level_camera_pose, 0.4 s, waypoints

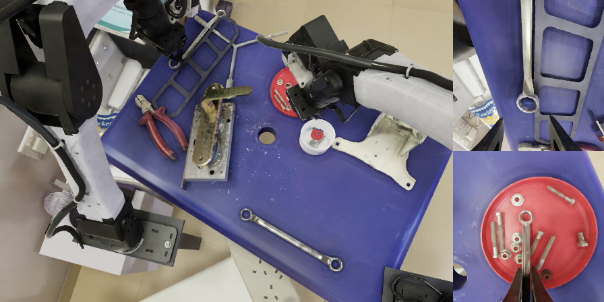R 100 632 310, -15 95 29, 89 0 45, 8. L -194 606 438, 3 100 2, 78 -2 -63, 46. Camera 663, -10 95 31, 99 10 0
R525658327485595529589500545008 L452651359503600502578498437046

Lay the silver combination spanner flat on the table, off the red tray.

R523649330482592534589501546002 L452651360503600502578498437046
